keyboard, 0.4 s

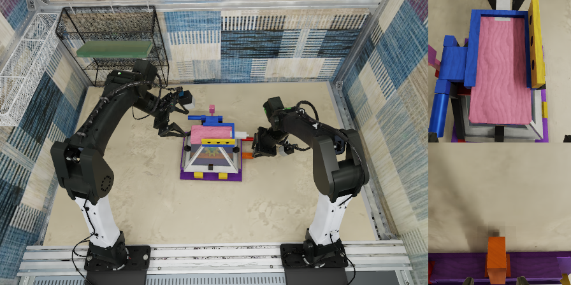R 138 844 459, -38 92 2, -6 0 -100, 30. L -107 668 471, 69 72 -1, -1 -1 -100, 86. Camera 898, -2 86 51, 100 2 0

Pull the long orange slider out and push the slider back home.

R> a4 f10 x1
